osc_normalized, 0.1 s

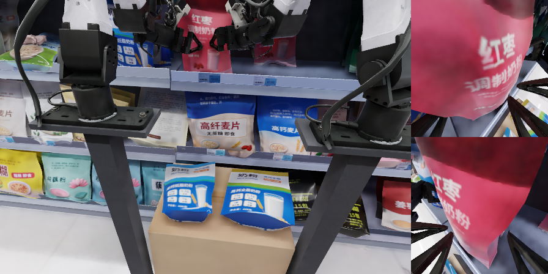R 425 32 126, 73 60 -33, 63 -78 -2, 91. L 424 146 115, 71 -62 -34, -65 -76 3, 91. Camera -362 3 282, 83 9 -56, 12 -99 1

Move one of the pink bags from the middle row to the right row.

[0.001, 0.002, -0.007, 0.000, 0.000, 0.000, -1.00, 0.000, 0.002, -0.004, 0.000, 0.000, 0.000, -0.99]
